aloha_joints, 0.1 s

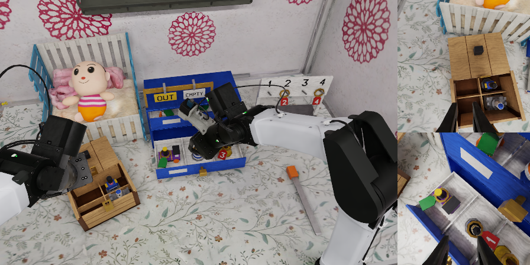R joints 25 100 66 -18 -11 -14, 393 -85 102, 46 44 -77, 68 -73 0, 37. L joints -26 76 58 -43 -22 -35, 311 220 157, 58 14 -81, 24 -97 0, 21. Camera -119 2 745, 65 -12 -76, -18 -98 0
[-0.445, 1.325, 1.006, -0.758, -0.376, -0.610, 0.23, 0.436, 1.753, 1.160, -0.323, -0.200, -0.244, 0.40]

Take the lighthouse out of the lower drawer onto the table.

[-0.445, 1.325, 1.006, -0.758, -0.376, -0.610, 0.23, 0.344, 1.661, 1.110, -0.366, -0.269, -0.334, 0.41]
